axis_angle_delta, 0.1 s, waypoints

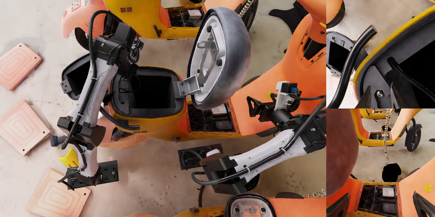R 191 -432 737, 84 0 -55, -2 -100 -3, 92. L 399 47 649, 22 -8 -97, -66 -74 -9, 26. Camera 51 2 1321, 24 -11 -96, -15 -98 8

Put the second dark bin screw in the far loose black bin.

right position: 0.0 0.0 0.0
left position: -2.2 1.9 0.2; rotation: -0.13 0.75 0.65 6.2; gripper: 2.7
